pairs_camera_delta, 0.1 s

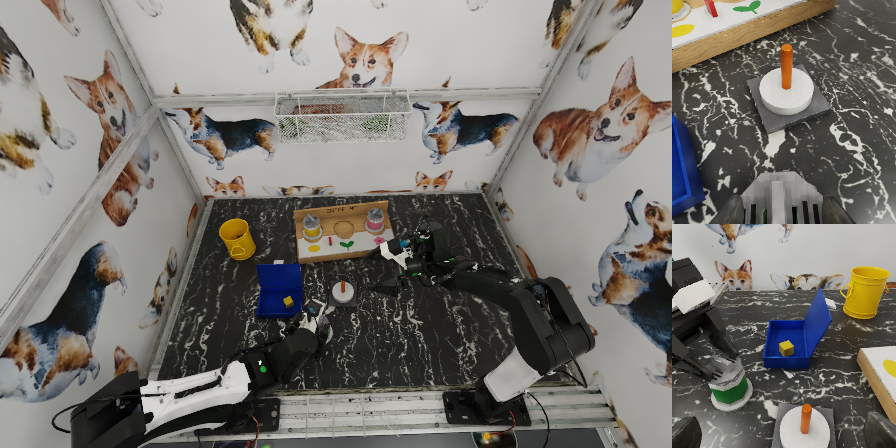R 91 128 810, -97 19 14, -6 -77 63, 90. L -45 269 817, 39 -26 88, 89 34 -29, 47. Camera 878, -1 -64 -77

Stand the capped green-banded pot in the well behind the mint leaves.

R: position x=+0 y=+0 z=+0 rotation rx=+0.0 ry=+0.1 rz=+0.1 grip=+1 | L: position x=-2 y=+0 z=+0 rotation rx=+0.0 ry=+0.1 rz=+0.0 grip=-43
